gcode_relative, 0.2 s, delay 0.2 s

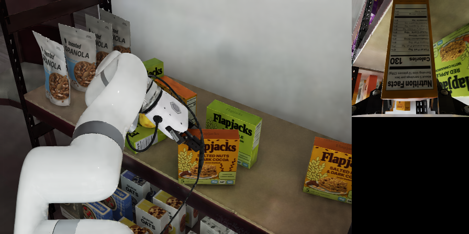R 451 108 139, 41 -58 -71, 81 58 0, 40. Camera -213 -326 744, 66 50 -56, 60 -80 0

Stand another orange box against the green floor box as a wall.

G91 G1 X0.3 Y-0.3 Z0.8 A0.0 B0.0 C0.0 S0.0
